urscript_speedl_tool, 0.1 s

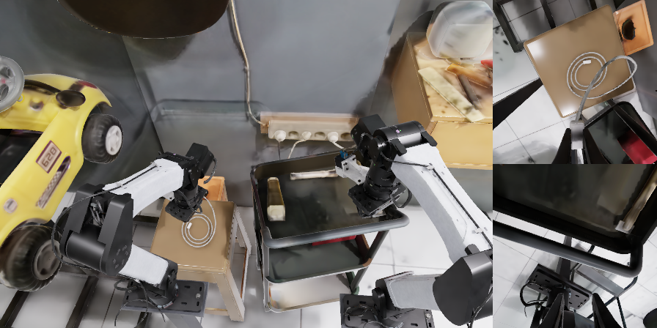R 233 699 399, 1 100 3, 86 -2 51, 30. L -217 833 485, -20 97 13, 48 -2 88, 13. Camera 887, -5 79 61, 100 6 0

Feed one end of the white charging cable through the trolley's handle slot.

speedl(in_tool([-0.006, 0.024, -0.004, 0.02, 0.04, 0.43]), a=5) # right
rq_move(175) # right
speedl(in_tool([0.041, 0.020, -0.137, -0.11, -0.07, 0.34]), a=5) # left
rq_move(255) # left
